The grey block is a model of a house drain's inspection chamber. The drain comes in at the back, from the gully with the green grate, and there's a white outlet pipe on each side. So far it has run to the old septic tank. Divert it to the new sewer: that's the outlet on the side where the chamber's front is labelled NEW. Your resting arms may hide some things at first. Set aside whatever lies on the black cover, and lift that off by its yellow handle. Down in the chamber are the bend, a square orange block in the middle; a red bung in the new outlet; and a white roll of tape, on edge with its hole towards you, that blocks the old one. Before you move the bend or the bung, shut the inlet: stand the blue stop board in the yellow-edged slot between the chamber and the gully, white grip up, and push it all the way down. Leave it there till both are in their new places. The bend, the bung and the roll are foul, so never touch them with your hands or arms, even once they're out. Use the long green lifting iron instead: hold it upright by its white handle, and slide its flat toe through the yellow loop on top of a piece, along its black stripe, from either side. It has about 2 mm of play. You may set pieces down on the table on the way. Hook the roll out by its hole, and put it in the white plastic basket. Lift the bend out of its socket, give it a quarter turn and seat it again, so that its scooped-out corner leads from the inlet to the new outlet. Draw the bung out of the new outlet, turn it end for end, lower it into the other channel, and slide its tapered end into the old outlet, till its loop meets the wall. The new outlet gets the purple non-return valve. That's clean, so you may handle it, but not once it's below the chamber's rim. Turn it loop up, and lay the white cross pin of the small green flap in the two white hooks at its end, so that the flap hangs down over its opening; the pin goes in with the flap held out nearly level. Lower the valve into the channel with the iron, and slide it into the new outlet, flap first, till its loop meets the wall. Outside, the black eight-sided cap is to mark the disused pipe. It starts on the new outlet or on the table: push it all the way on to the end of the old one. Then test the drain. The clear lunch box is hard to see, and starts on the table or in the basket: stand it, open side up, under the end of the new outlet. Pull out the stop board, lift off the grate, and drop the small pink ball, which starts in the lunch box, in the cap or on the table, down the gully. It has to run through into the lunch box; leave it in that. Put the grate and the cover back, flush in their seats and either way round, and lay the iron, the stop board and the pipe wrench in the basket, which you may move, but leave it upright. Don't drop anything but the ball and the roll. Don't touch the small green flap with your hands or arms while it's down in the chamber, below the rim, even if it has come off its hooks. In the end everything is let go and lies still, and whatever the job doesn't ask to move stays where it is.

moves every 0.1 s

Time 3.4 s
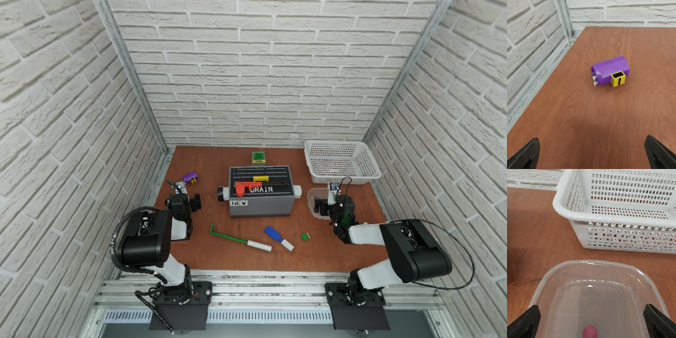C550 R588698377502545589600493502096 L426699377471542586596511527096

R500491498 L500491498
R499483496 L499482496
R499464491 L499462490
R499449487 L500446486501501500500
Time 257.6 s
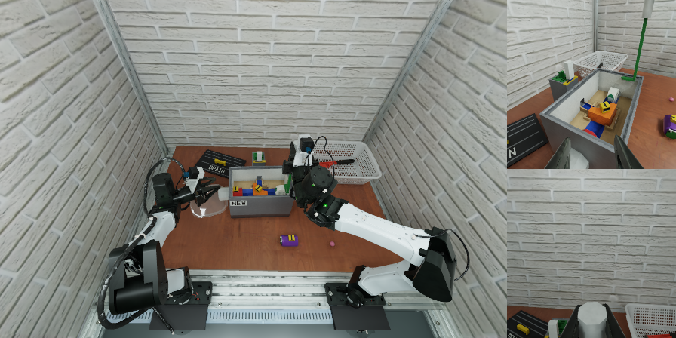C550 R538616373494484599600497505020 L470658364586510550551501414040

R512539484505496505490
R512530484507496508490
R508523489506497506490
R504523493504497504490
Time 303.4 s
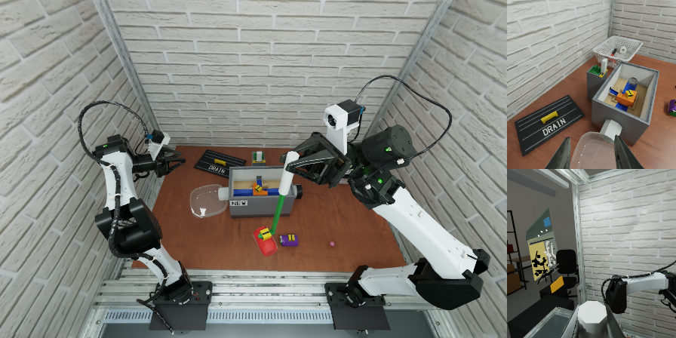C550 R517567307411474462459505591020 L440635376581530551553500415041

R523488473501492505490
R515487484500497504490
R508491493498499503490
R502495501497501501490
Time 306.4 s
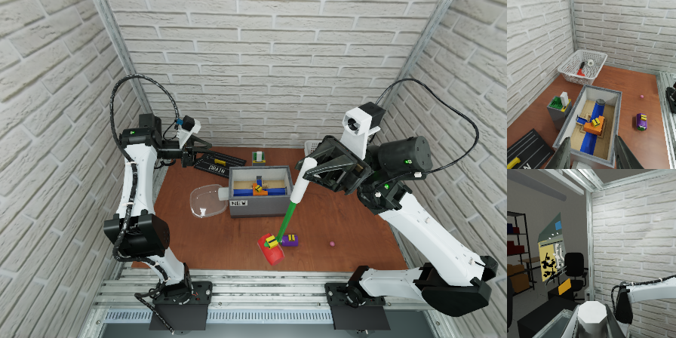C550 R522564302414470458455502589020 L470618369592528529530498405041

L533468479504508499500
L532469478504507499500
L530470477504507498500
L528471476504507498500
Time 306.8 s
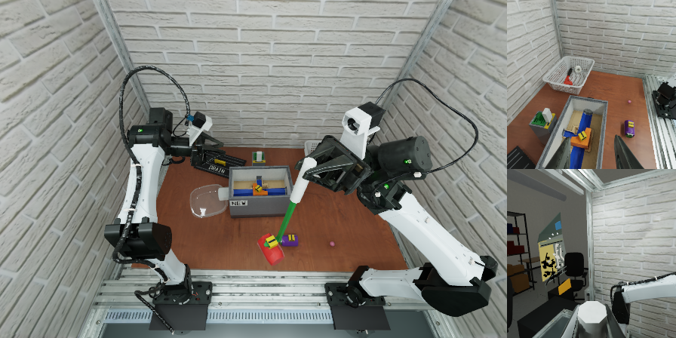C550 R522564302414470458455502589020 L481612363594527520522498402041

L527470476505507498500
L527469475505508498500
L527468472505508498500
L526469471504508497500
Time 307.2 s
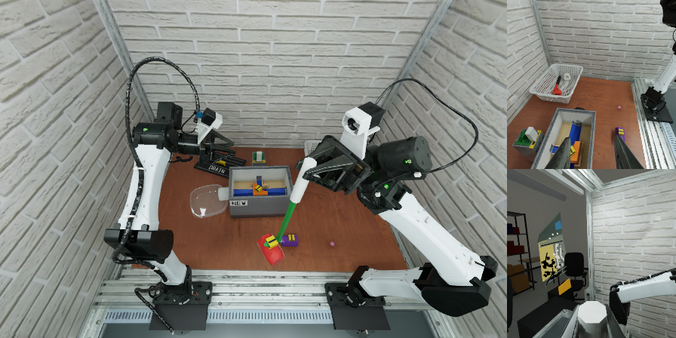C550 R522564302414470458455502589020 L489605356596525512513499401041

L524472470503507497500
L522473468502508497500
L522470467504508497500
L521470466504508497500
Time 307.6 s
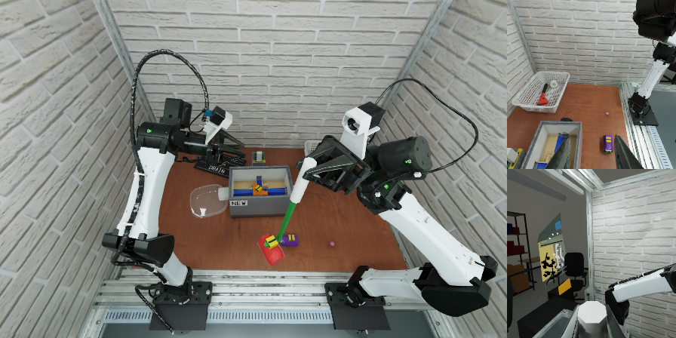C550 R522564302414470458455502589020 L497599348597523503504498400041

L520472464502508497500
L517473465502508497500
L515473465503508496500
L513473463502508496500
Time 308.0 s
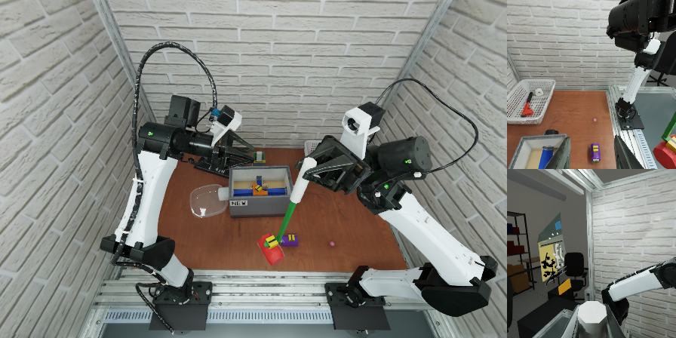C550 R522564302414470458455502589020 L503594338598521494495496400041

L513473460502509496500
L512471459503509496500
L510472459502509496500
L508474459501509496500
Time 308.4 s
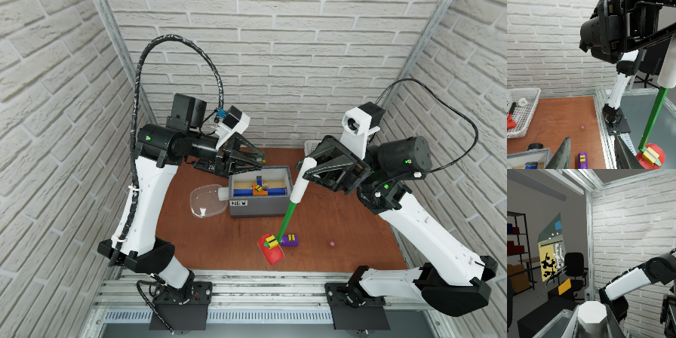C550 R522564302414470458455502589020 L507588327597519485485496401041

L506475459501509496500
L504475456500510496500
L503473452500510495500
L505476452499510496500
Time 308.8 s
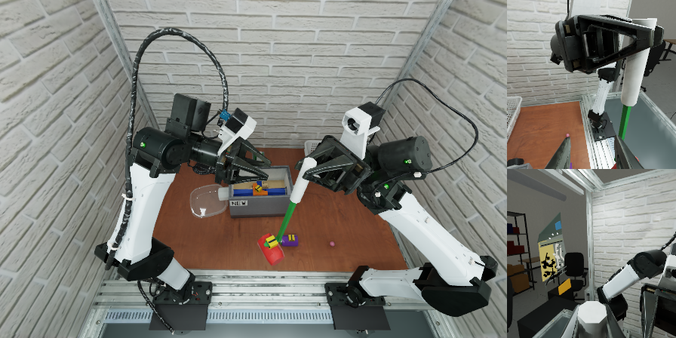C550 R522564302414470458455502589020 L510582315595517474475494403041

L508479454499509497500
L518487470499505498500
L528496487
L527499498500498499500
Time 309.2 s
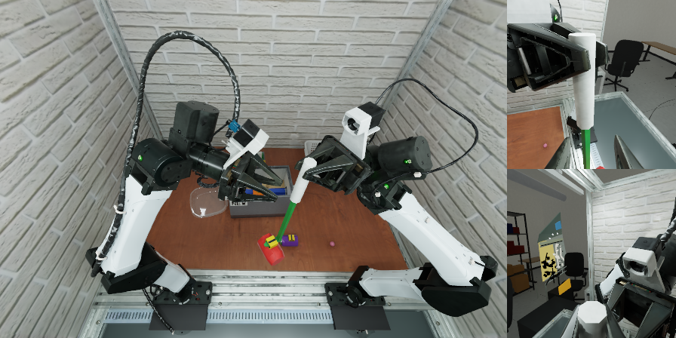C550 R522564302414470458455502589020 L515581302592516463465488407041

L520495502501497498500
L510489504503496496500
L506489504504497495500
L504491504504497496500
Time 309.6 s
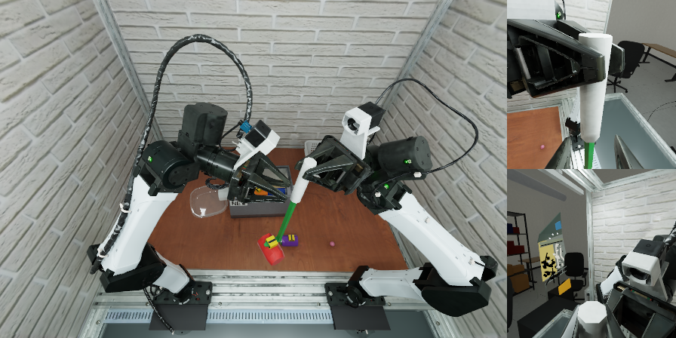C550 R522564302414470458455502589020 L518581302592516464466486407041

L503492502504498496500
L502492501505498496500
L502492501505498496500
L501493501504499496500
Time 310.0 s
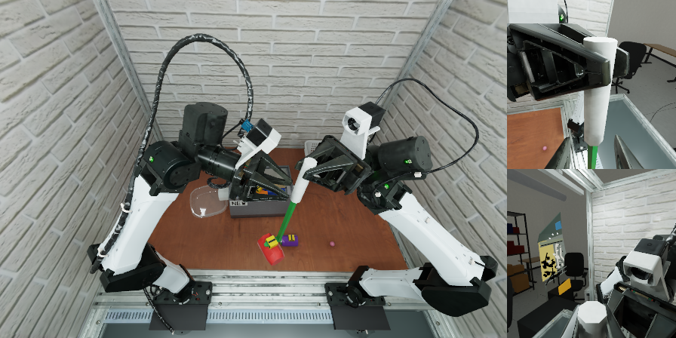C550 R522564302414470458455502589020 L519580303593515465467488406041

L500494500503499497500
L499496499
L499497499
hold
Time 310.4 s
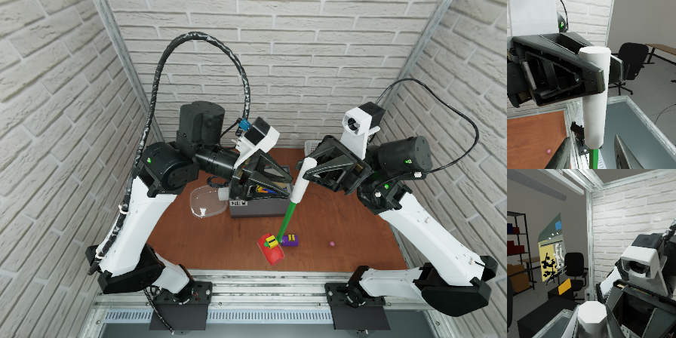C550 R522564302414470457455502589020 L519579303593514466467491406041

hold
hold
L506501497
L512502495
L519503494
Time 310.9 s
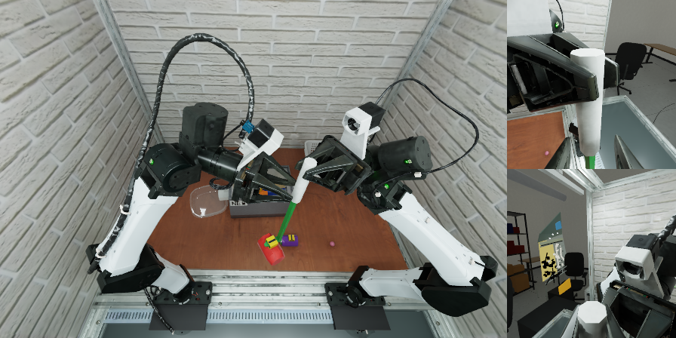C550 R522564302414470457455502589020 L521579301593514465466491407041

L523504497
L520502499
L516501501501497500500
L511501505500497500500
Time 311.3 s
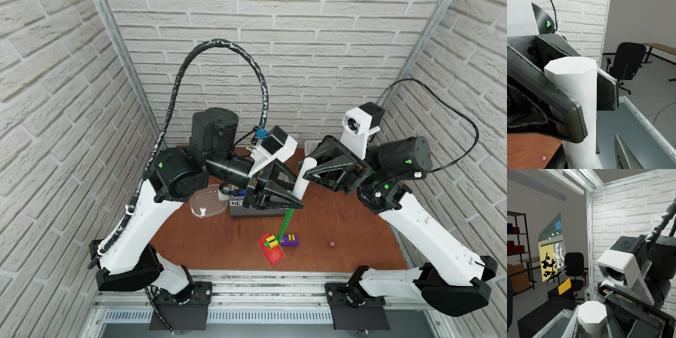C550 R522564302414470457455502589020 L525580298592514465465491407041

L508503506
L506503507
L505504506
L504503504
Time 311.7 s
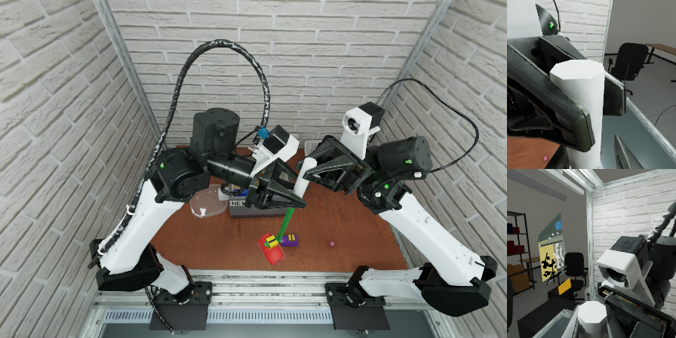C550 R522564302414470457455502589020 L526579299593514466467491406041

L504503504
L504503504
L504503503
L503502503
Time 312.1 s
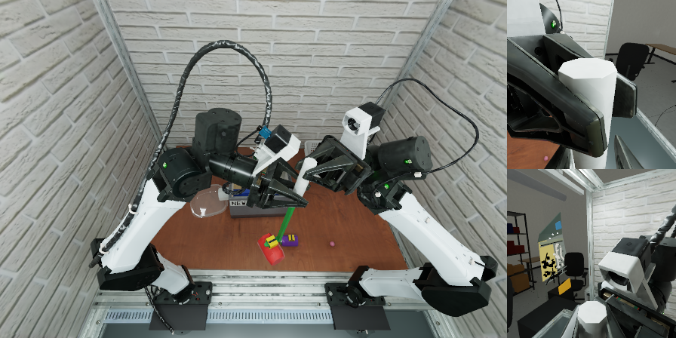C550 R522564302414470457455502589020 L527580299593514466467491406041

L501501501
hold
hold
hold
L499499499
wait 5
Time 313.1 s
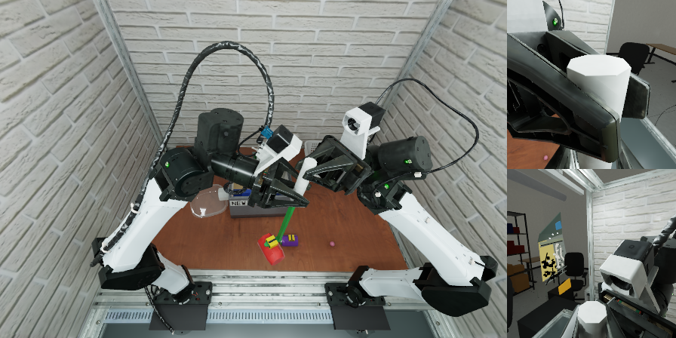C550 R522564302414470457455502589020 L527581300593514466467491406041

L499499499501500500468
L499499499501500500468
L499499499501500500484
L499499500500499500489
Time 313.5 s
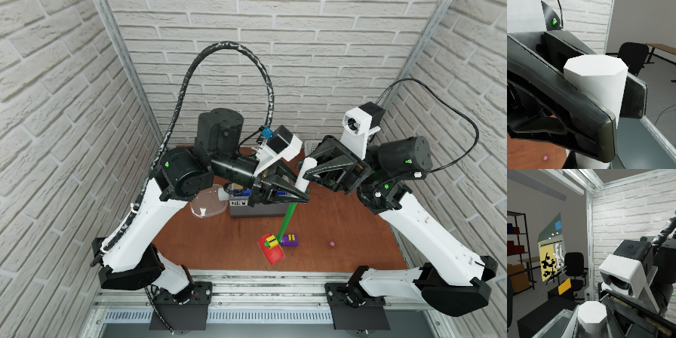C550 R522564302414470457455502589020 L527580299593514466467491406020

L499499500500499500489
L499499500500499500489
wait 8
R500500501499500500522
R500500501499500500522
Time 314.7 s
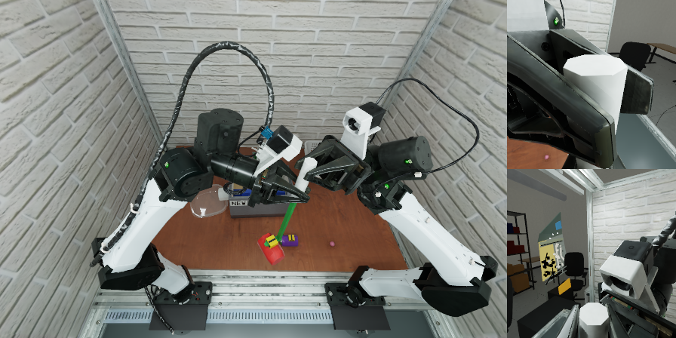C550 R522564302415470457455502589032 L527581300593515467469490406020

R500500501500500500516
L499497498
L499496498501502498490
L499496498501502498490
R507502501 L499496497501502498490
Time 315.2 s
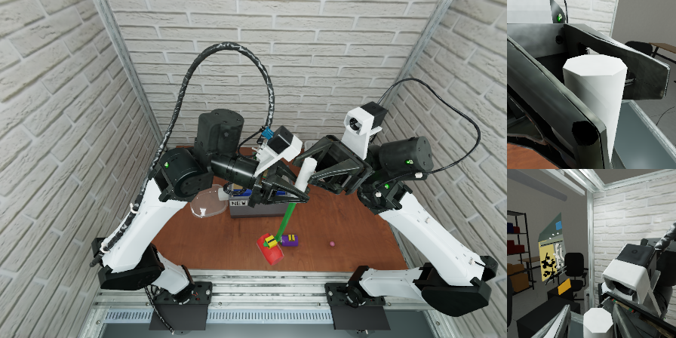C550 R522563302415470457455501589040 L527581300593516468469490405020

R514502502 L499496497501502498490
R519507508 L499496498
R521514510499499498500 L499497498
R520516509499497497500 L500497499
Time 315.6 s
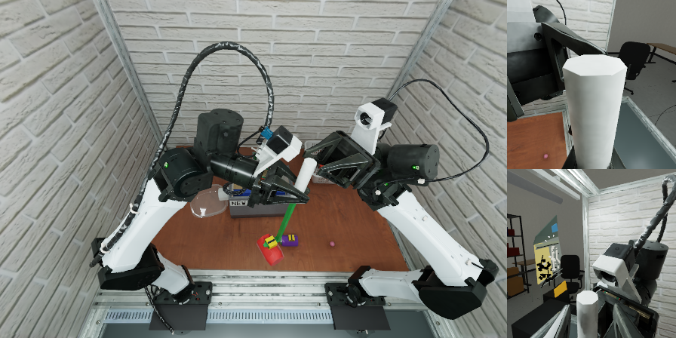C550 R528564306414468461458502591040 L527581299593515467468490406020

R519515505499496497500
R514512500500495497500
R510513498500495497500
R505512497500496497500
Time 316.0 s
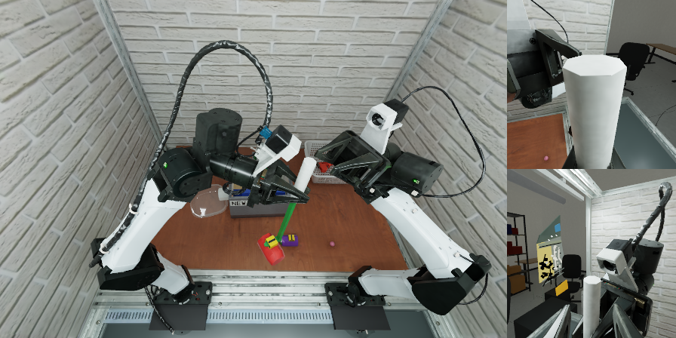C550 R533564307415468458456499590040 L527580299593514466467491406020

R501512500499497496500
R498511503497498496500
R496511506496499495500
R495511508496500495500
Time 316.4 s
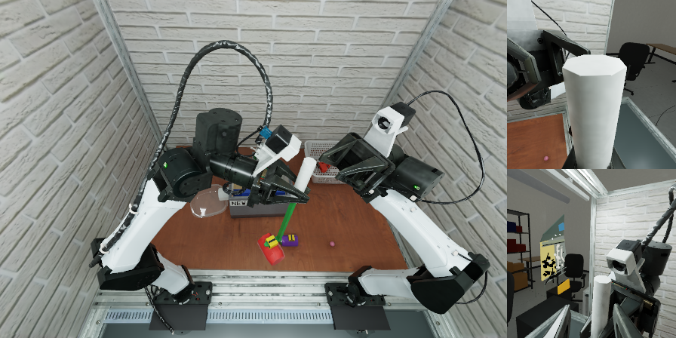C550 R534564305416468456455497589040 L527580299593514466467491406020

R494511509496500495500
R495510508496500495500
R496507506497500496500
R498504505497500498500
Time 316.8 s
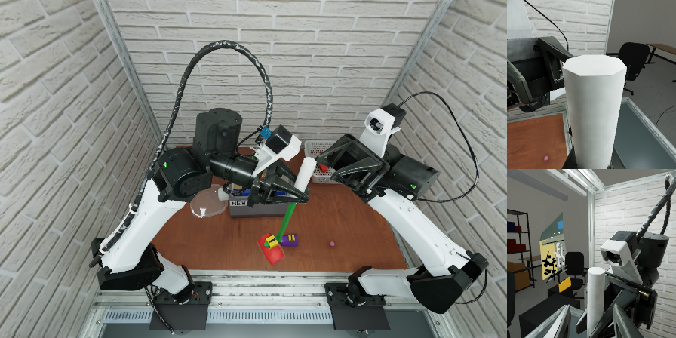C550 R533567306415470457455500589040 L527580299593514466467491406020

R498502503
hold
hold
hold
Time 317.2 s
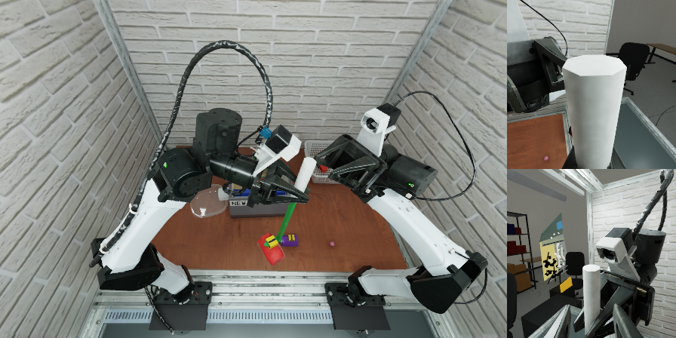C550 R533568307415470457455503589040 L527580299593514466467491406020

R501498499
R501498499
R501498499
R501498499
R501498499
R501498499
R501498498
R501498498 L493503506500494500490
R501498498 L485504511501488499490
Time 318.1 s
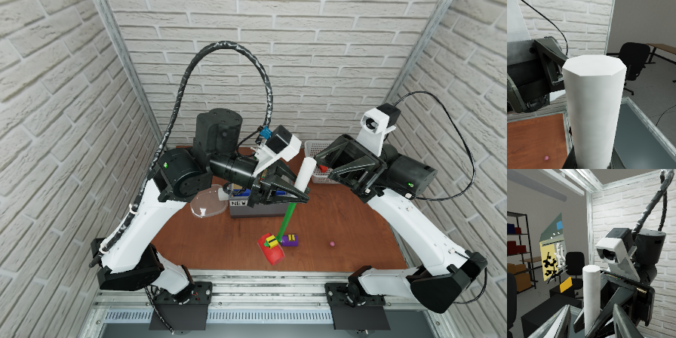C550 R533568307415470457455503589040 L527581300594515468469491405020

R501498499 L481510519502482499490
R501498499 L480509524503478499490
R501498499 L486509529504477498490
L492511534504477498490
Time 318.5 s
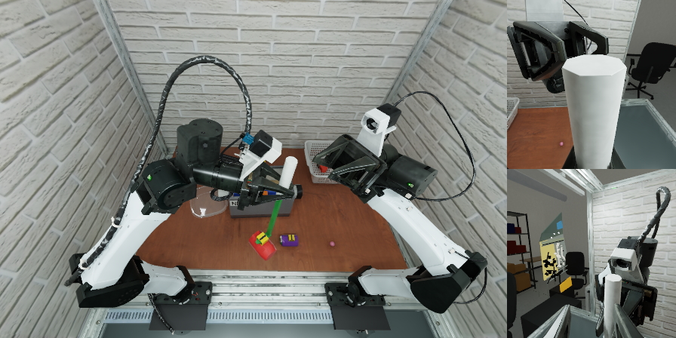C550 R533568307415470457455502589040 L521585306598516487488493401020

L498513539503478499490
L500511542503479499490
R500491498495501506500 L503510544503480499490
R500483496490501512500 L505511546503480499490
